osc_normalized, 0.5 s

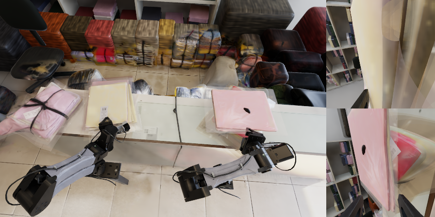R 182 -413 202, 80 -9 -59, -59 6 -81, 53. L 245 286 74, 86 29 -43, -40 -14 -90, 47. Camera -111 -38 937, 48 3 -88, 8 -100 1

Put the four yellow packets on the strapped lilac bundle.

[0.000, 0.000, 0.000, 0.000, 0.000, 0.000, -0.17, 0.057, 0.024, 0.334, 0.086, -0.331, 0.001, 0.43]
